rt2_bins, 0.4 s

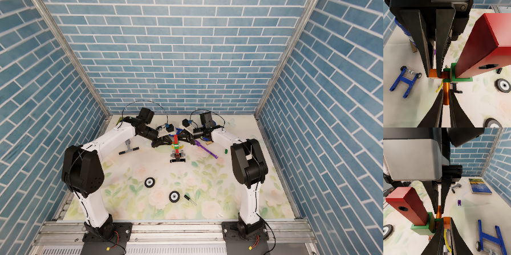R 401 7 169, -6 96 -26, 100 6 -1, 11. L 380 49 154, 4 -72 -69, -100 -6 0, 11. Camera -53 -58 801, 64 -1 -77, -1 -100 1

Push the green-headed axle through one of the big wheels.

0 129 127 127 126 129 126 182 128 129 128 127 128 129 181
